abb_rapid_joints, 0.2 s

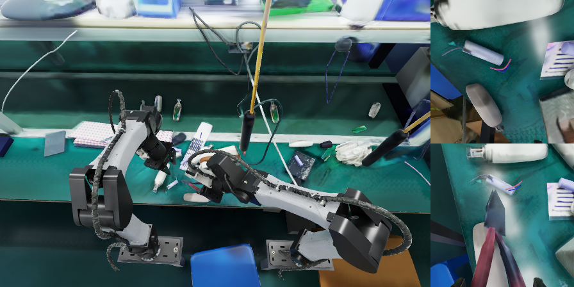R joints 55 83 49 -15 -11 -13, 191 80 106, 21 63 -75, 95 -31 0, 47. L joints -1 92 72 -76 17 -69, 253 195 117, -12 -29 -95, 93 -37 0, 39. Camera -80 12 836, 52 3 -85, 3 -100 -2
T_ROB_R: MoveAbsJ [55.1,83.2,48.6,-14.8,-11.5,-12.7], vmax, fine, tool0;
T_ROB_R: g_MoveTo 47.4;
T_ROB_L: MoveAbsJ [-0.9,92.4,72.0,-76.2,17.0,-68.7], vmax, fine, tool0;
T_ROB_L: g_MoveTo 38.9;

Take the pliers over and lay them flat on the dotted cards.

T_ROB_R: g_MoveTo 36.8;
T_ROB_L: MoveAbsJ [-2.4,88.8,71.1,-78.9,17.0,-70.0], vmax, fine, tool0;
T_ROB_L: g_MoveTo 40.3;
